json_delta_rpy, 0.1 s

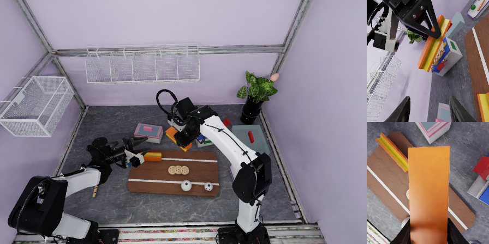R 342 -61 190, 21 29 -93, 69 -72 -7, 42. L 334 96 186, 44 -89 -8, -41 -12 -90, 49. Camera -118 -63 881, 64 -1 -77, -2 -100 -1

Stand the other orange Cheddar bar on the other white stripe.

{"right": {"position": {"x": -0.8, "y": -0.4, "z": -1.2}, "grip": 0.00}, "left": {"position": {"x": -1.4, "y": -0.6, "z": 0.4}, "rotation": {"roll": 0.5, "pitch": -3.1, "yaw": -0.8}, "grip": 0.56}}
